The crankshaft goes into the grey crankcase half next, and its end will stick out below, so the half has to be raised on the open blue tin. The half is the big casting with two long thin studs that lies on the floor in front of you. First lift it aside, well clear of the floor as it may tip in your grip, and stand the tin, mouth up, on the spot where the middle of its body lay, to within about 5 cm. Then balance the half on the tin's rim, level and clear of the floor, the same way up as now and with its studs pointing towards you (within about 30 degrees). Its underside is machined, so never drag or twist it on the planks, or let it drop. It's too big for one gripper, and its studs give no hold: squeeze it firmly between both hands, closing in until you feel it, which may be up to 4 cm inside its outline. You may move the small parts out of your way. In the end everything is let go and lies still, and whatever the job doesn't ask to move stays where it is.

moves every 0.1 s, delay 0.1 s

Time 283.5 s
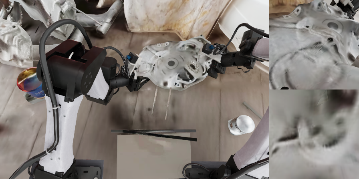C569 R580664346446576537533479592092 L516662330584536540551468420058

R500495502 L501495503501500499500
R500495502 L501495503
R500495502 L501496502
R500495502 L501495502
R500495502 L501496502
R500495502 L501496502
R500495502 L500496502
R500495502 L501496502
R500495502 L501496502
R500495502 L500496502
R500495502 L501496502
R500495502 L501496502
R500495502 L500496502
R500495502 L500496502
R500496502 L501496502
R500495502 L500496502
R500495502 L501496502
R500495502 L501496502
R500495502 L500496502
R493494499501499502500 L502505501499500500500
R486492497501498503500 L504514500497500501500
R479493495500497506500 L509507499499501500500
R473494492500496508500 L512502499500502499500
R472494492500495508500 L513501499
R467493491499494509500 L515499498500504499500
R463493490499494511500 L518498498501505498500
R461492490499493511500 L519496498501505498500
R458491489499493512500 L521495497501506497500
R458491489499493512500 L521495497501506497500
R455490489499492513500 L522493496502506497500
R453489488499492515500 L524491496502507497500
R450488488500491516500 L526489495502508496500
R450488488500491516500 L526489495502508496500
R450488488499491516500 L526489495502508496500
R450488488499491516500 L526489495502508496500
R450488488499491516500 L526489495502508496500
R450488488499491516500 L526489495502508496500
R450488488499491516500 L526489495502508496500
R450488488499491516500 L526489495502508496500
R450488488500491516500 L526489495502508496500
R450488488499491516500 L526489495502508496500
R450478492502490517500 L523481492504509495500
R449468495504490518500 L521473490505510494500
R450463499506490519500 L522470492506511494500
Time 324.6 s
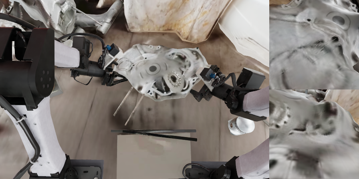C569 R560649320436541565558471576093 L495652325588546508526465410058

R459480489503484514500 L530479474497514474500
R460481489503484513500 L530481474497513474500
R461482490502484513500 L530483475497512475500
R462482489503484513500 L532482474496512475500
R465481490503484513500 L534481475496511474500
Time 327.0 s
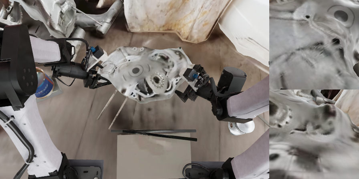C569 R543646318431541560553472580093 L478651319584554507530465411059

R453469489509476509500 L521464475501499474500
R453468489510475509500 L522464475501498473500
R453468487510475510500 L522464474501498473500
R453468487510475510500 L521465474501498473500
R454468485509475510500 L522465474501498472500
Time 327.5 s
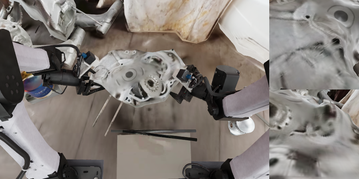C569 R537646316427541555547473584093 L472650313582555513537466413059

R454468484509475510500 L522465474501497471500
R455469484509475510500 L522466474502497472500
R455469484509475510500 L522466474502496472500
R455471483508475509500 L521468473503496472500
R455471483508475509500 L520469472503495473500
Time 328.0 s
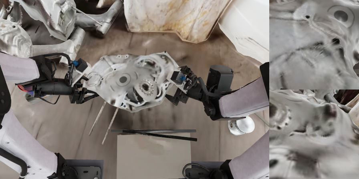C569 R532645313424543549541474587093 L467649305581556519543465417059

R454471482509475509500 L519470472504494472500
R454471481509475509500 L520470473505494472500
R454472482509476509500 L520471473505493472500
R454473483509476509500 L520472472505492471500
R453483480506475509500 L520477470505490470500
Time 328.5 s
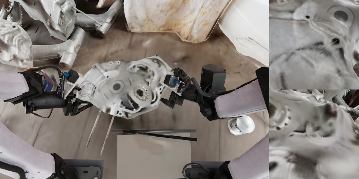C569 R526645310421545542533474591093 L462649296579556526551466421059

R452492477503475508500 L521481468505489469500
R458491480503477509500 L525479476506491470500
R456493481503477510500 L527481481506491469500
R454494481503476511500 L528483483506490468500
R454491481503476512500 L529482484504490468500
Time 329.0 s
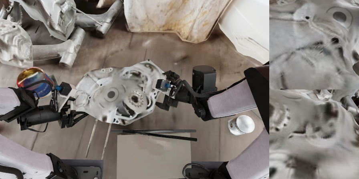C569 R520649307421549536525473593093 L458653289578553534556467424059

R457489481502477514500 L529480492505491469500
R460487482502477515500 L529478498505492470500
R460487482501477515500 L529479500504492469500
R460486480501477515500 L529479498503493469500
R459485479501477515500 L528478499503493470500
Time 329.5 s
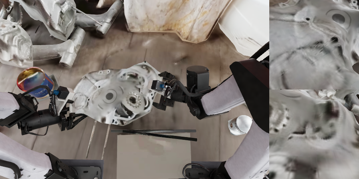C569 R519653309421550535524472593093 L456656289578551537557467425059

R459483478501477515500 L528477498503493471500
R459484478501477515500 L530478497501494471500
R459486479500477516500 L533480497500495471500
R459487479499477516500 L534481497499495471500
R460485477499477516500 L535480495499495471500
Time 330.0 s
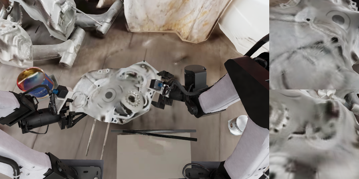C569 R518655311421550535524472593093 L455657291578550538558468425059

R461482476500477516500 L535478493498495470500
R461480475500477516500 L535477491498496470500
R461479475500477516500 L535476492499496470500
R461479475500477516500 L535476491499495471500
R461479475501477516500 L536476491499495471500
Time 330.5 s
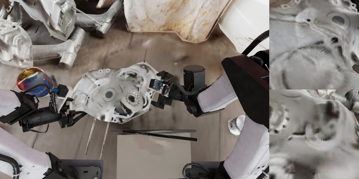C569 R518655311421551535524473593093 L455658292578550538558467425059

R461479475501477516500 L536476490499495471500
R461479475501477516500 L535476491499495471500
R460479475501477516500 L535476490499495471500
R461481474502475518500 L537483486495495472500
R461484473503474520500 L539490482491496473500
R461488472502473520500 L539492482491496473500
